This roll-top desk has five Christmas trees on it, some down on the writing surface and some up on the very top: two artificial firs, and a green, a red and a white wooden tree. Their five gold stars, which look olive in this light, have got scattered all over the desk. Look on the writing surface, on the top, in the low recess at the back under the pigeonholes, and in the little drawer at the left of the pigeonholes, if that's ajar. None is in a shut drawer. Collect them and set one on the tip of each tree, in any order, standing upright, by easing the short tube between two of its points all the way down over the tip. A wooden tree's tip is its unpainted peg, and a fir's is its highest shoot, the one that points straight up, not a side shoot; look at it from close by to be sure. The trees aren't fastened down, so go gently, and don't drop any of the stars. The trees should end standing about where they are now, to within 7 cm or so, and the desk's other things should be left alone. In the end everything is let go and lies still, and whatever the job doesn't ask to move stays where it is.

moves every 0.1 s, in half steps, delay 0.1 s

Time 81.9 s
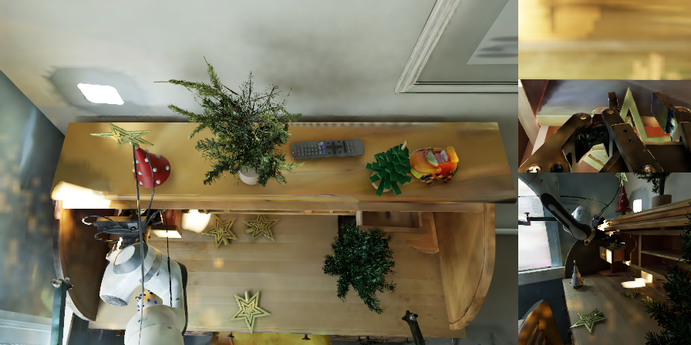C565 R395785361500537593600500500034e455708221

R494504511
R495504507
R496504503
R494504501
hold
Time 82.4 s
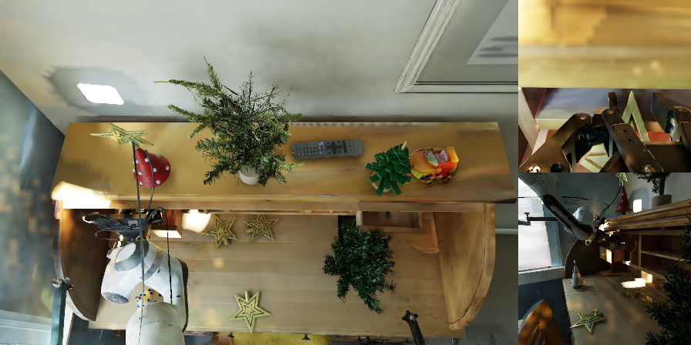C565 R395785363499537593600500501034e455709222

hold
hold
hold
hold
hold
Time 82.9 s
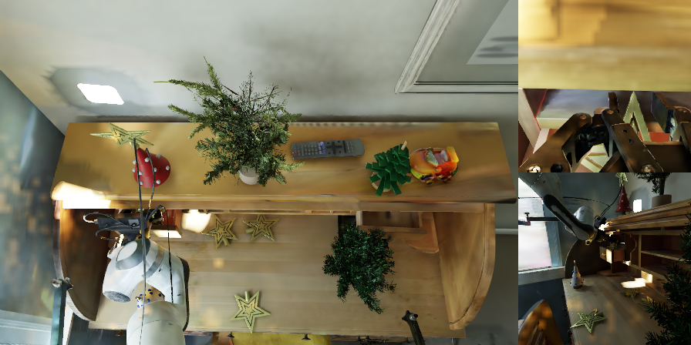C565 R395786363498538593600500502034e455710222

R500498498500500500466
R500498498500500500466
R500498498502500500469
R500498498502500500479
R500498498500500500484
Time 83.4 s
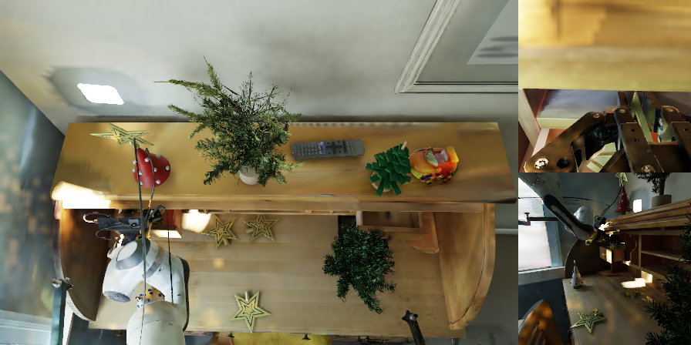C565 R395786363498538593600500502017e455710222

R500500498500500500484
R502500498500500500484
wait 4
R503492492510502501490
R504486488518506500490
R507474481530510500490
R510466473536512499490
R511462465542510499490
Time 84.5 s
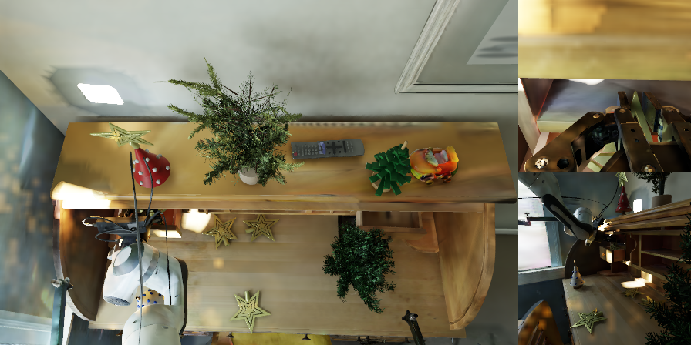C565 R395783362501527596600499500017e452709220

R515458460544510502490
R522458452546506502490
R525458445548500502490
R528458437550496502490
R531460433550494502490
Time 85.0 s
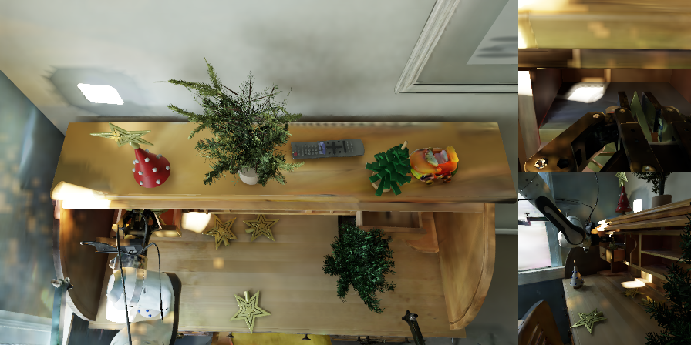C565 R396778356504498600600498496016e447709214

R529458431550490502490
R525456431550488504490
R523450434550486504490
R520448436550484504490
R511446443546486504490
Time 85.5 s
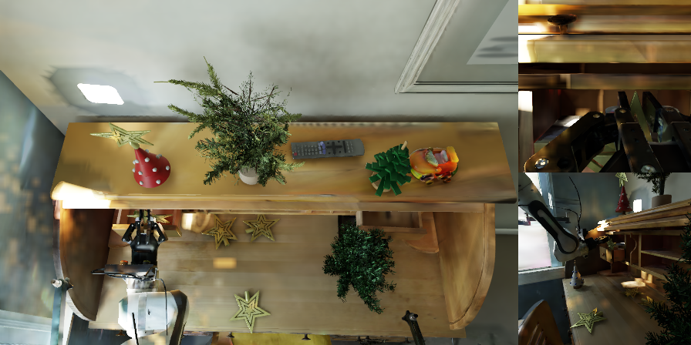C565 R401771346499467594600499501016e444709209

R505446448542488503490
R492442457528496504490
R481436463516502502490
R475432456500506502490
R480426449490508501490
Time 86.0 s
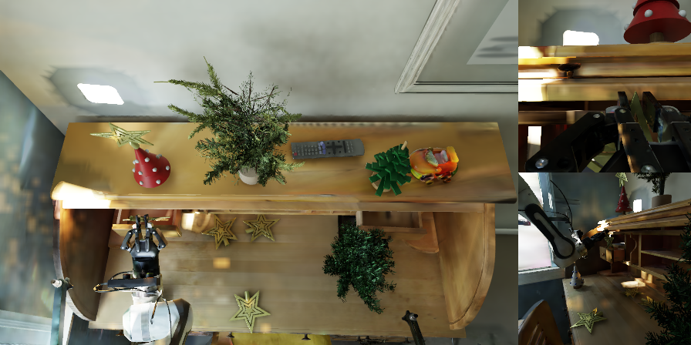C565 R399763339496452588600499503016e443707206

R490432438482506502490
R501442428476504501490
R522474438471506506490
R537500450470510510490
R548530460466518516490
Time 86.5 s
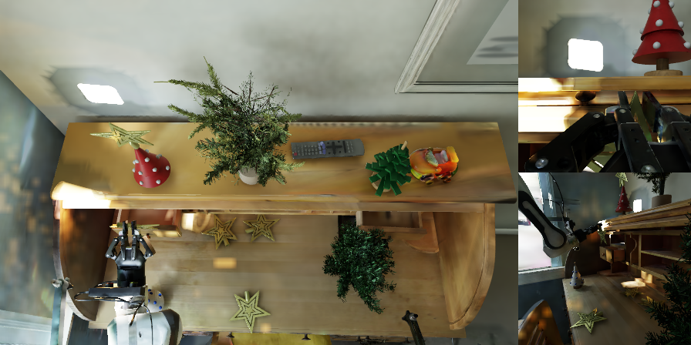C565 R397755331500462593600501500016e449699200

R551548464463522519490
R551558466461524521490
R551560466461524523490
R552562468458526525490
R554564471458526525490
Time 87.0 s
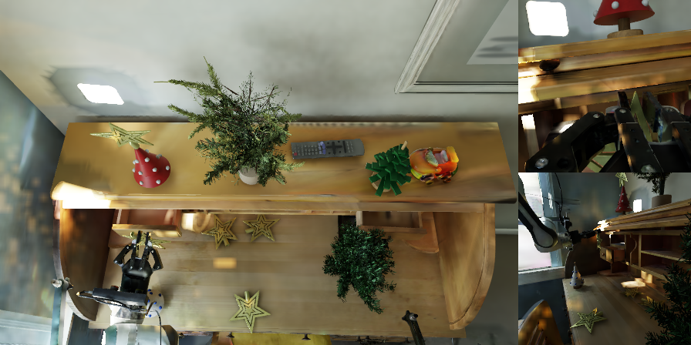C565 R406767327518485597598513484016e454695198

R554568473458526525490
R556570473458524525490
R554574473458524525490e541482511
R554576473458524525490
R541552479469516518490
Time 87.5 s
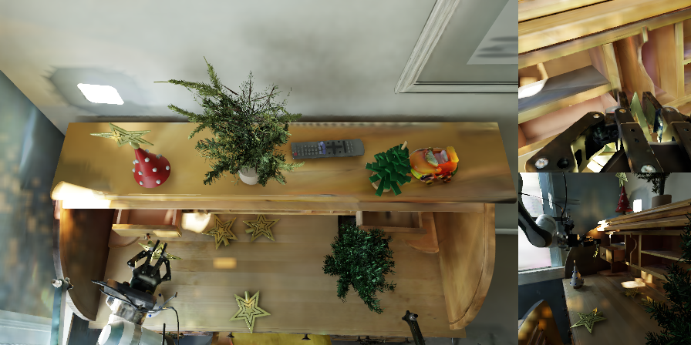C565 R416783323534514593591522464016e457694199

R539550479469516518490
R539558477469516520490
R533548476474514517490
R537554477472516516490
R540564473467516520490
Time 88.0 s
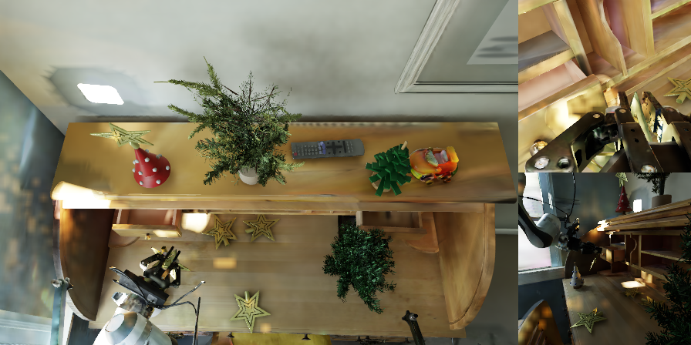C565 R422794321540533586583526451016e459694201

R533554476472514516490
R537558477471514518490
R540566475467516520490
R531554478474514517490
R535558476469516518490
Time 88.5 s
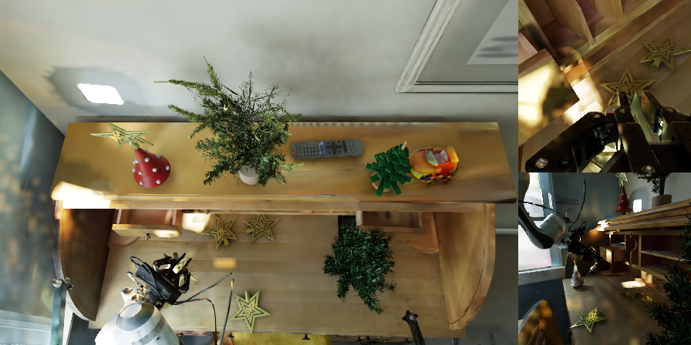C565 R429806318543552574574526438016e461694204

R538566475467518520490
R542578471461520523490
R544582471460520525490
R544580473458520527490
R542578471458520527490
